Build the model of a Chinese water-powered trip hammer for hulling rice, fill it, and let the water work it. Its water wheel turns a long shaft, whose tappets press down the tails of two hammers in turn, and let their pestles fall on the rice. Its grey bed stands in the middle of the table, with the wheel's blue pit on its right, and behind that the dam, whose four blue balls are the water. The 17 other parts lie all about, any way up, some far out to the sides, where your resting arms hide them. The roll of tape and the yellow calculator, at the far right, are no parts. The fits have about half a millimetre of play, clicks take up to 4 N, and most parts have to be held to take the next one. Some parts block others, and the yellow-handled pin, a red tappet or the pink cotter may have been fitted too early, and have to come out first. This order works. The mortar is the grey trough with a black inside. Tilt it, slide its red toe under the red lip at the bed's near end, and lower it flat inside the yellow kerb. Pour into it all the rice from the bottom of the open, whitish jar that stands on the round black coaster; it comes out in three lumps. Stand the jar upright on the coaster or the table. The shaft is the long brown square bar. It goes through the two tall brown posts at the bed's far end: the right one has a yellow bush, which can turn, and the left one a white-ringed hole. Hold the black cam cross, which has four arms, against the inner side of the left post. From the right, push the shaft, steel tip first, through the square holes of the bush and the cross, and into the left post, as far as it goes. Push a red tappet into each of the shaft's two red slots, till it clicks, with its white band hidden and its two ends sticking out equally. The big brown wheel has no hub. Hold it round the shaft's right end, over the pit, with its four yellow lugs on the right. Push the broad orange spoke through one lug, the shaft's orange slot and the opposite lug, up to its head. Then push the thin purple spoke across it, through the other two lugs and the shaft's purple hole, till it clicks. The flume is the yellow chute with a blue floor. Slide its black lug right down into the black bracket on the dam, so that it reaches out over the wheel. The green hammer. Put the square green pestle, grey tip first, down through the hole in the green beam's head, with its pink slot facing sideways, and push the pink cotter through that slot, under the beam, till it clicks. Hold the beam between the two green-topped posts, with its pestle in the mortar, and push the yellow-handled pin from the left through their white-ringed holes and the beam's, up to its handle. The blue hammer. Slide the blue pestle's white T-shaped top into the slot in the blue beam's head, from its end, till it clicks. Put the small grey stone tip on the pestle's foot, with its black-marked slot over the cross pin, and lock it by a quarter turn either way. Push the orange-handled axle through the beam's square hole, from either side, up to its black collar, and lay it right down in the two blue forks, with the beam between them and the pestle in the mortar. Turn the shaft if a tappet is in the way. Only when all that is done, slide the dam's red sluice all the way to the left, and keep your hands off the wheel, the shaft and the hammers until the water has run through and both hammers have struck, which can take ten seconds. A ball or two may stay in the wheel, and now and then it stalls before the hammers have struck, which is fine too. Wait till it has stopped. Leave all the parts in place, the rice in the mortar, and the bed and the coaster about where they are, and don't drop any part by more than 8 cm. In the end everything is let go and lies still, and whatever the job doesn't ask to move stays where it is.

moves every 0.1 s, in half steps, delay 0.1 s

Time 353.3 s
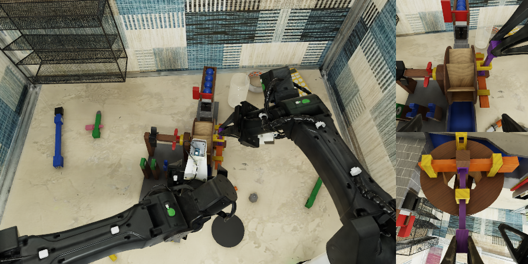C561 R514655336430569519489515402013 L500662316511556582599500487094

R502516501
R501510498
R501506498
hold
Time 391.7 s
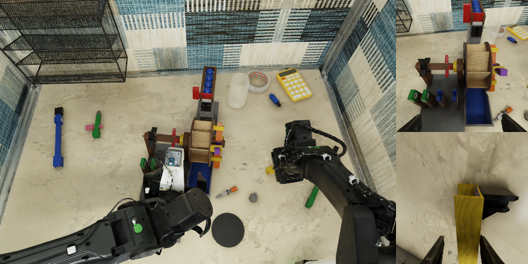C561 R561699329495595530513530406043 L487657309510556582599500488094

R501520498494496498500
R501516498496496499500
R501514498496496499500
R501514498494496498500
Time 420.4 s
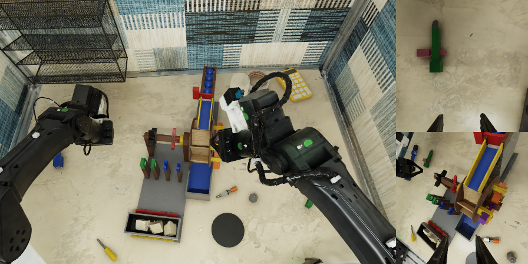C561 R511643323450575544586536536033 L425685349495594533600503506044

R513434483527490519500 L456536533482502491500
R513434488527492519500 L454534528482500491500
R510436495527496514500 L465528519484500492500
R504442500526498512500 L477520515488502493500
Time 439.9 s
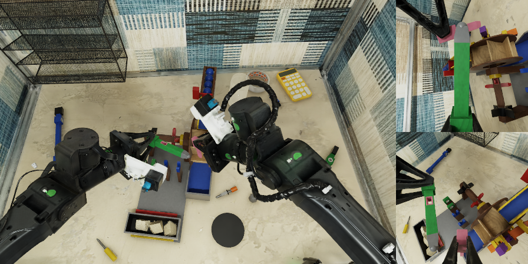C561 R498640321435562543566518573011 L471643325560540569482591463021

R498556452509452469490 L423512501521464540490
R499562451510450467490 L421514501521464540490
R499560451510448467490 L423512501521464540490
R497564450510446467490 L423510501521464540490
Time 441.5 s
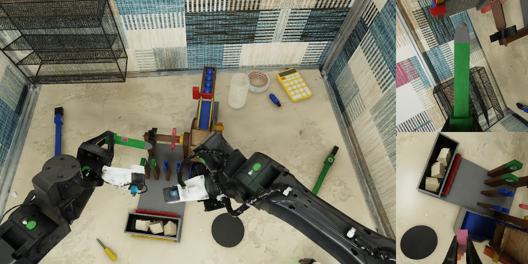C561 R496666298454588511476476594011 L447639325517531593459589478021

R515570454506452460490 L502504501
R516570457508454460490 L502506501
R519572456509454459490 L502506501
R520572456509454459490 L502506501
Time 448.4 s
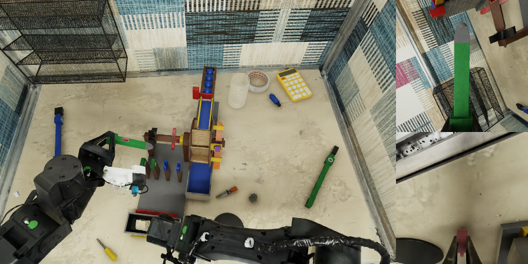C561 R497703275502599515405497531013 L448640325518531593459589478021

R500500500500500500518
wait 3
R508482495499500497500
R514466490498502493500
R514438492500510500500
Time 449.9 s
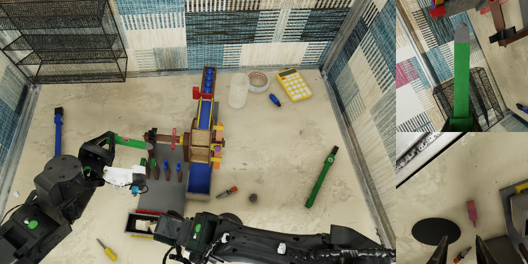C561 R503693276501598517416492553033 L448640325518531593459589478021

R550480521509554516500
R546482519509556516500
R546484521509556516500
R547484522511556517500
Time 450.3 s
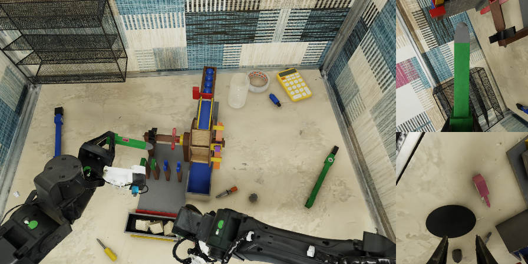C561 R511691278500598520434485573033 L448640325518531593459589478021

R547482522510558519500
R547482522510556519500
R547484522510556519500
R548486520509556516500
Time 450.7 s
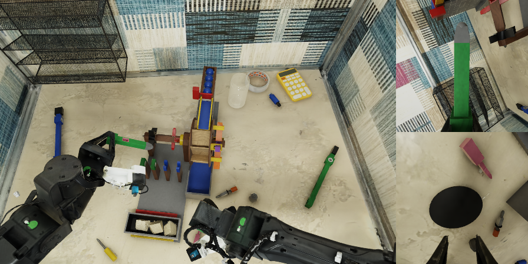C561 R519690281500597524458478588033 L448640325517531593459589478021

R548486520509556516500
R548484520509556516500
R550484521510556514500
R551486519510556514500
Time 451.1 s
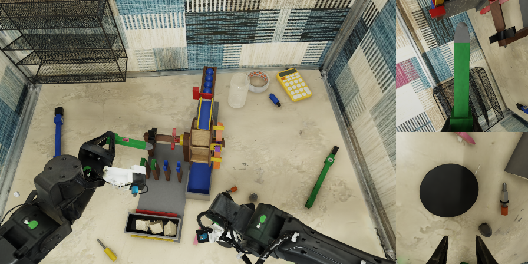C561 R527689285500596528486472595033 L448640325517531593459589478021

R551486519510554514500
R551488517512554515500
R551486519511554517500
R550486521511554517500
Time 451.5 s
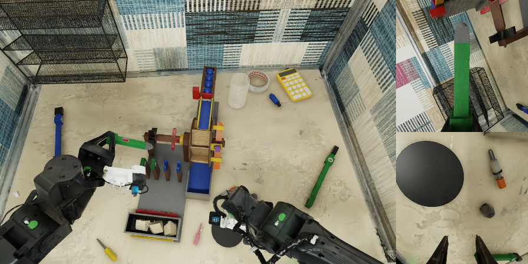C561 R535688287502595531515469594033 L448640325517531593459589478021

R550486521512554515500
R546488519510552514500
R547488517510552514500
R547488522511554517500
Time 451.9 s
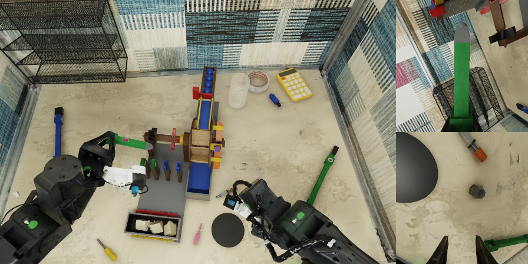C561 R543686290505594534542467585033 L448640325517531593459589478021

R545488523513552518500
R544490525515552518500
R542492526515550518500
R539494534518550521500
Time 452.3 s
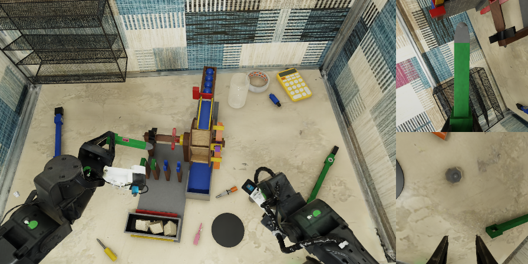C561 R553686293510593534566468567033 L448640325517531593459589478021

R537494539520548522500
R537496544524548522500
R536494545526548522500
R538496548527548520500
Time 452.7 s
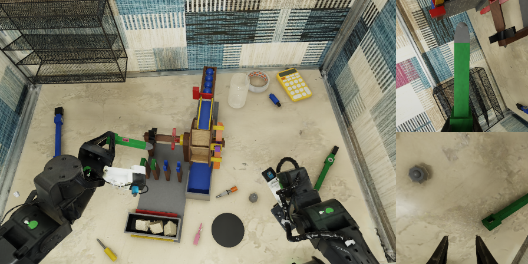C561 R561687296514593535584470545033 L448640325517531593459589478021

R539494551527550520500
R539494551527550520500
R541496551527550520500
R543496552527550519500
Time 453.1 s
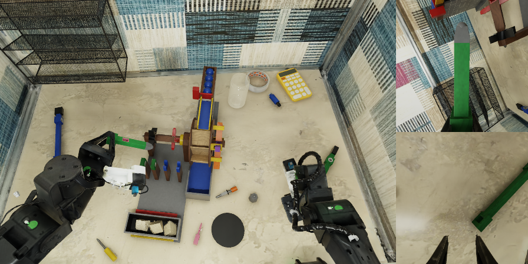C561 R569689301517591538595475517033 L448640325517531593459589478021

R544496553527550519500
R544496553527550519500
R546494553528550517500
R548494554528552517500
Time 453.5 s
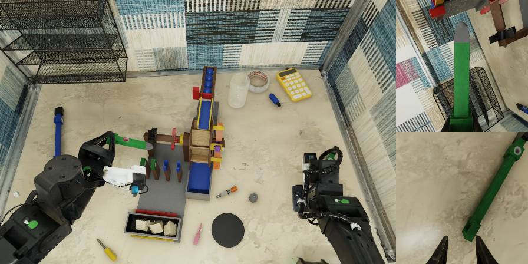C561 R577691305521590538598482489033 L448640325517531593459589478021

R547494552529550515500
R535488545526536512500
R530484545526532510500
R529482543525528507500
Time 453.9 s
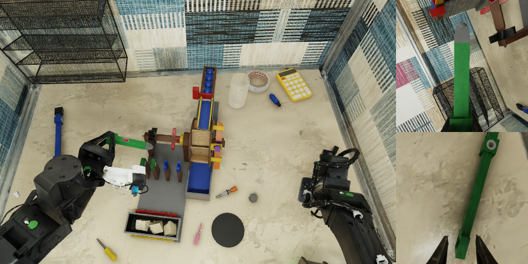C561 R584693308524590538593490466033 L448640325517531593459589478021

R530484541521528506500
R528482540521524506500
R520478537520518503500
R520474537519514501500
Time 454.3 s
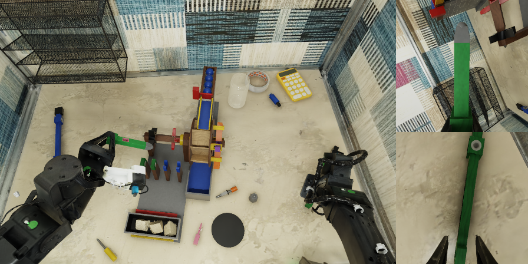C561 R587695310525590537588494454033 L448640325517531593459589478021

R520474537519514501500
R525476537516514502500
R528476538516516502500
R524472539517512500500
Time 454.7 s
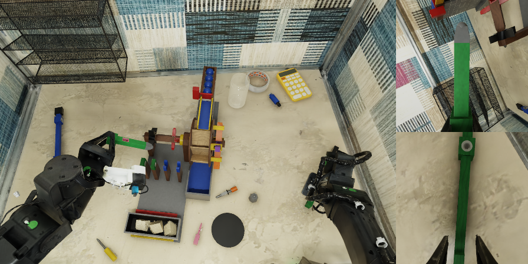C561 R589696310526590536585496448033 L448640325517531593459589478021

R517470536518508498500
R511470534516504497500
R512470532516502497500
R512470532517502495500
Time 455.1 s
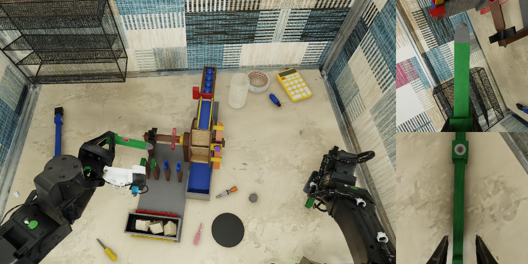C561 R590697311526590535583497444033 L448640325517531593459589478021

R510470531516500497500
R509474529514500497500
R506480519510500497500
R503488510
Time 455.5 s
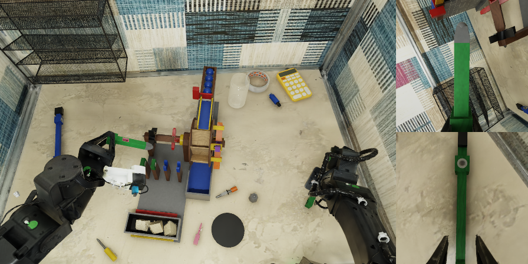C561 R591694314527588540583499444033 L448640325517531593459589478021

R501496503
hold
hold
R505512510504500500500
R508522520507500498500
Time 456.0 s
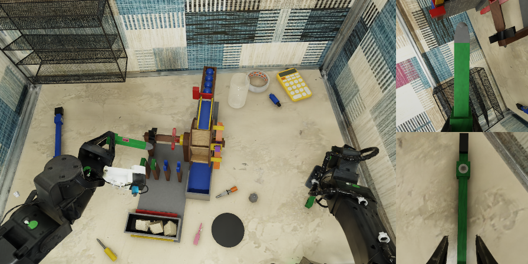C561 R591693315528587541583500444033 L448640325517531593459589478021

R510534525507500498500
R505542515503500499500
R503546499
R501540492495500502500
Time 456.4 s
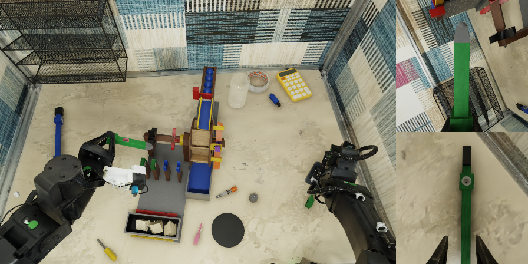C561 R593695320529584546583502444033 L448640325517531593459589478021

R500540487493500502500
R497542484490500503500
R496542482488500504500
R495544479488500504500
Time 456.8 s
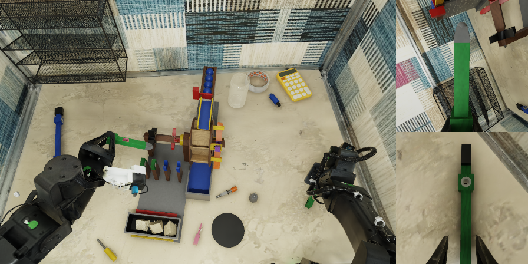C561 R593697320529584546582502443033 L448640325517531593459589478021

R495542479488500504500
R494536481490498503500
R494532481490498503500
R494528481490498503500
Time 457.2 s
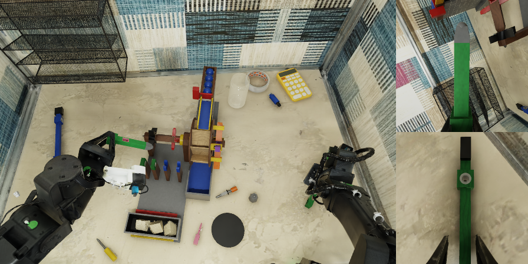C561 R594699320529585545582502443033 L448640325517531593459589478021

R494528481490500503500
R494528481490500503500
R494528481490500503500
R494524483490498503500
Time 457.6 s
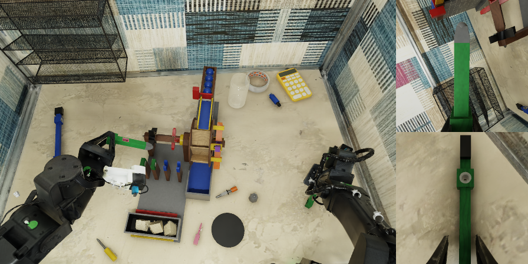C561 R593700320529585544582501443033 L448640325517531593459589478021

R496514488493498502500
R498506495
R500504496
R500504496
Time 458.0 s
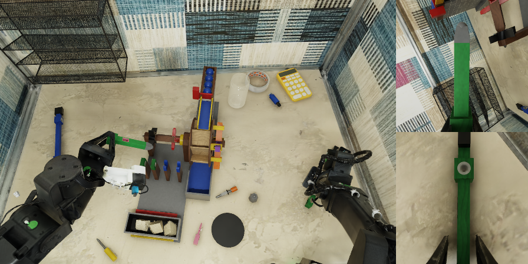C561 R593702318528587542582501443033 L448640325517531593459589478021

R500504496
R499502497
R499502497
hold
hold
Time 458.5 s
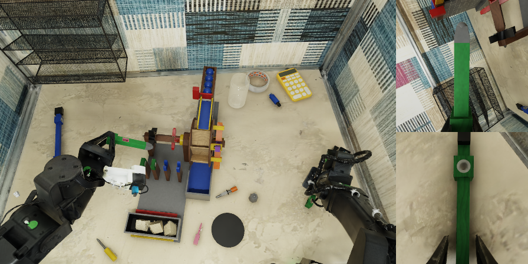C561 R593703318528587541583500444033 L448640325517531593459589478021

R500500500500500500466
R500500500503500499466
R500500500503500499487
R500500500502500501487
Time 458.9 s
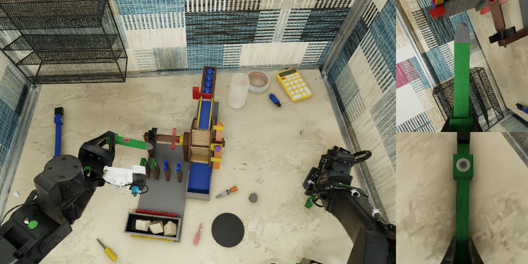C561 R593703318528587541583500444013 L448640325517531593459589478021

R500498500500500500487
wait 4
R493474489495500502490
R487448476488500504490
R471426487494496504490
R459412506503494503490
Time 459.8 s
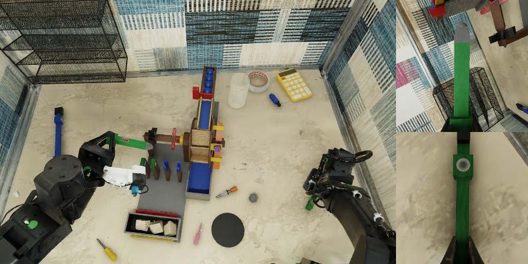C561 R592701315526589537583499444013 L448640325517531593459589478021

R452410525514492503490
R446414531518490502490
R443418534520490503490
R437418538523490502490
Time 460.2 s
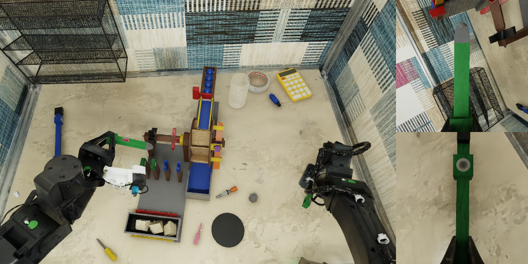C561 R584691316522589540587501450013 L448640325517531593459589478021

R457432535521496501490
R459430536521496501490
R455424536523494502490
R444412541525490501490
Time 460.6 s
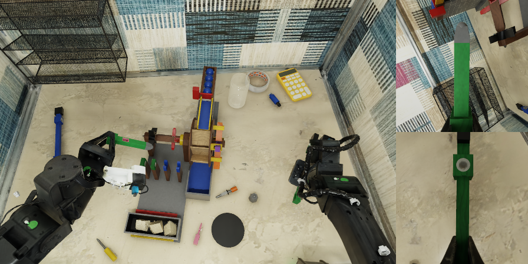C561 R574685318516588545590505457013 L448640325517531593459589478021

R458422538525494501490
R459422536525496501490
R455422536523494500490
R440412540525490501490
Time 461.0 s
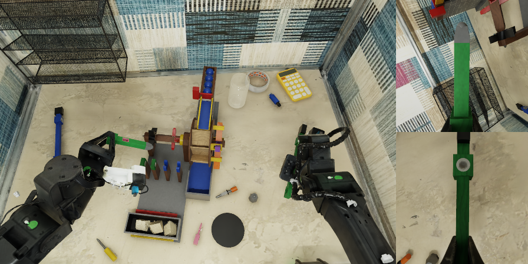C561 R566679321511586550593508465013 L448640325517531593459589478021

R456418539525494501490
R458420538525496503490
R453422534525496503490
R441414538526492503490
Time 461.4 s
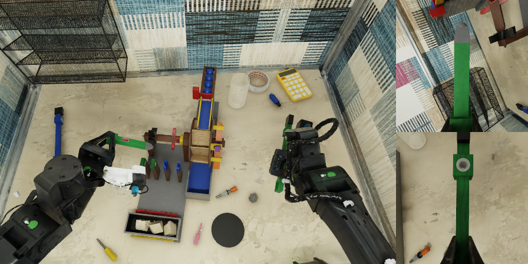C561 R557671324506583556596511473013 L448640325517532593459589478021

R453424536524494505490
R454424538524494505490
R448424536522494504490
R434416540524490505490
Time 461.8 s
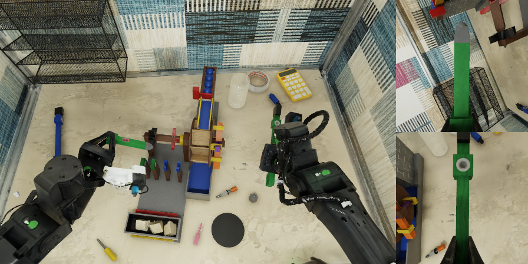C561 R548665326500580561597514482013 L448640325517532593459589478021

R448424536522494504490
R453424536523494506490
R446422536523494506490
R433414537525490507490
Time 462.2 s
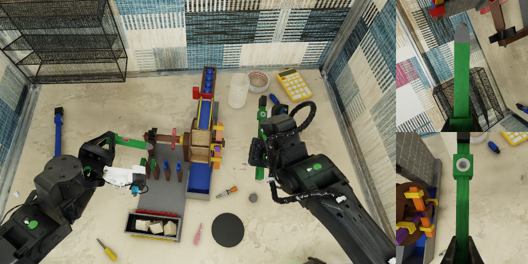C561 R539658329494577564598516490013 L448640325517532593459589478021

R445422533523492506490
R447422534523494508490
R443420534523492508490
R427410537524488509490
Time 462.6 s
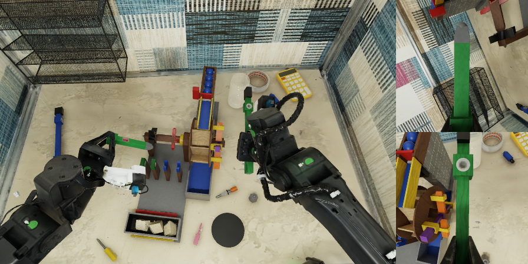C561 R530652331488574566598518499013 L448640325517532593459589478021

R444422530523492508490
R445424529521492508490
R440422531520492510490
R422414533522486510490
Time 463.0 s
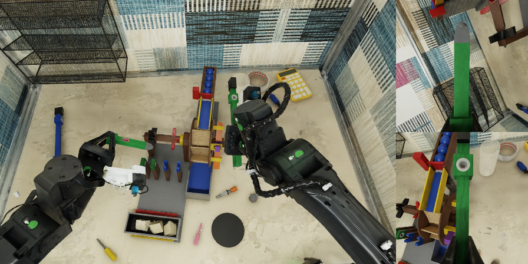C561 R521646333481571568598519507013 L448640325517532593459589478021

R414410530521484512490
R413410528521484512490
R414412526519484513490
R408434513505486515490
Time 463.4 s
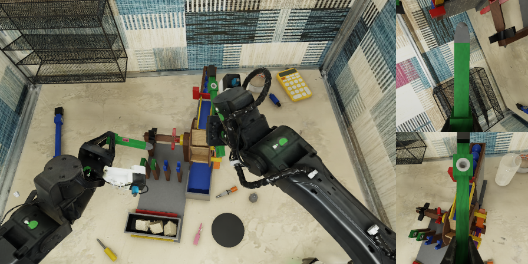C561 R509638337473567569596522516013 L448640325517532593459589478021

R406456501492488516490
R419470495487490517490
R428490488479496518490
R434502482472500519490
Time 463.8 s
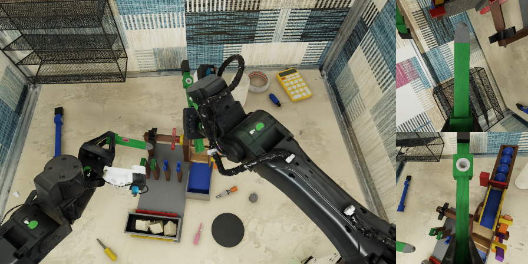C561 R496636337466570562594526522013 L448640325517532593459589478021

R436510478467504520490
R439518473465504521490
R457528473463508518490
R469534474464510517490
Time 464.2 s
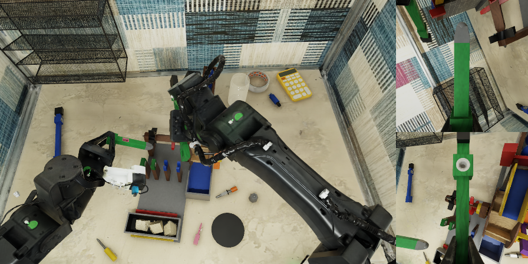C561 R488642334463579548593534515013 L448640325517532593459589478021

R477536475465512515490 L500498483497496501490
R482538474465514515490 L501498464495492502490
R487542478470512512490 L508490450496492500490
R490548481472510507490 L506478444501490498490
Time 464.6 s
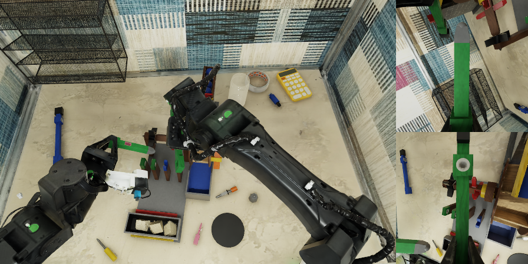C561 R486650328462586533592540503013 L450641322517534592457587476021

R493534491482508504490 L507468452504490495490
R491514501492506505490 L508464460505490493490
R492498505500504506490 L503464474505490493490
R493490508502504505490 L504472484505492493490
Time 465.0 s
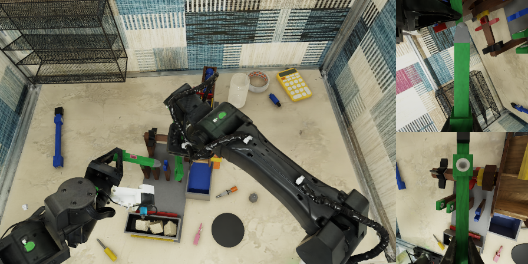C561 R486657326462589524592539497013 L454639314518534592457587476021

R491486512504504506490 L505478491504494495490
R491486512504504506490 L508484495504496495490
R491486512504502506490 L507484498504496495490
R491486512504502506490 L508486501504496495490
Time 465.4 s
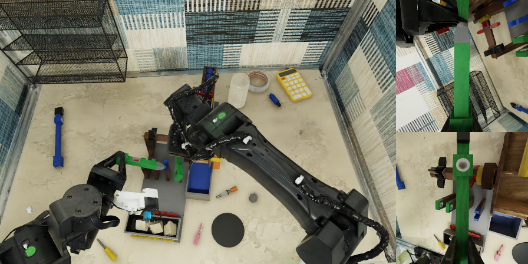C561 R486657325462590524592540495013 L456638312518533593458588477021

R492486510505502504490 L510488502504496495490
R493488508505500504490 L513488500502498494490
R495492507 L515488501
R497498503 L509484503504498495490
